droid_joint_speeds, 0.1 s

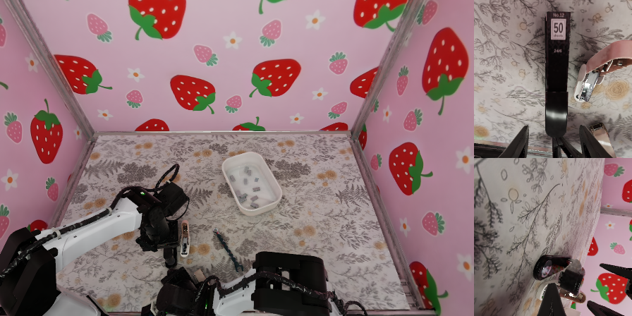R joints 85 113 52 21 37 -64, 142 134 46, 65 55 -52, 39 35 85, 0. L joints -38 89 61 -62 -3 -46, 210 154 89, 4 2 -100, 15 -99 -2, 53. Camera -121 -59 885, 64 0 -77, -1 -100 0

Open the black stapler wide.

[0.00, 0.00, 0.00, 0.00, 0.00, 0.00, 1.00, -0.03, 0.06, -0.16, 0.30, 0.00, -0.03, 0.52]
